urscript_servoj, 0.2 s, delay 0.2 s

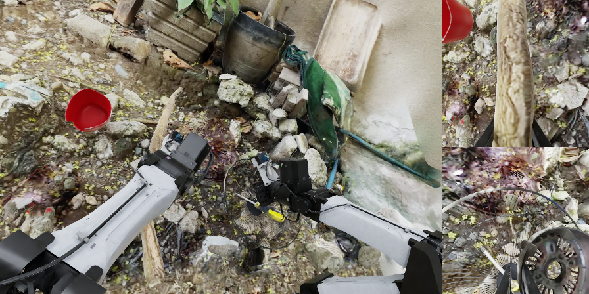R joints 8 76 39 -13 8 -14, 344 -272 103, 65 -4 -76, 24 -94 25, 14. L joints -43 98 79 -44 -26 -12, 351 77 169, 59 5 -80, -33 -90 -30, 34. Camera 2 198 725, 56 -44 -70, -27 -90 34
servoj([0.1470, 1.3265, 0.6811, -0.2253, 0.1424, -0.2452]) # right
rq_move(217) # right
servoj([-0.7505, 1.7181, 1.3788, -0.7753, -0.4525, -0.2064]) # left
rq_move(163) # left

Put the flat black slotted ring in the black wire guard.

servoj([0.1285, 1.3023, 0.6471, -0.1413, 0.1178, -0.2746]) # right
rq_move(255) # right
servoj([-0.7797, 1.7890, 1.2180, -0.4441, -0.3268, -0.2848]) # left
rq_move(255) # left
